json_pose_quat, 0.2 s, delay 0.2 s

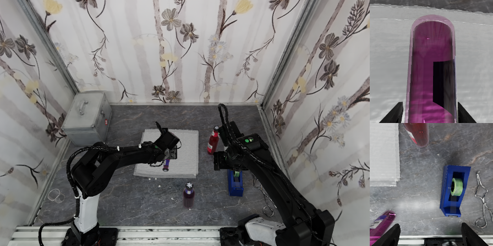R 227 -234 187, 24 -1 -97, 1 -100 1, 80. L 387 22 28, 57 -10 -82, -4 -99 9, 65. Camera -125 -56 883, 63 -1 -77, 0 -100 1
{"right": {"position": [0.227, -0.234, 0.187], "rotation": [0.004, 0.992, 0.004, 0.123], "gripper": 0.080}, "left": {"position": [0.387, 0.022, 0.028], "rotation": [0.052, 0.953, -0.007, 0.298], "gripper": 0.065}}

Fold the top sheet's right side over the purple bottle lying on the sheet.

{"right": {"position": [0.231, -0.209, 0.175], "rotation": [0.003, 0.994, 0.004, 0.110]}, "left": {"position": [0.366, 0.039, 0.063], "rotation": [0.013, 0.970, -0.018, 0.241], "gripper": 0.066}}
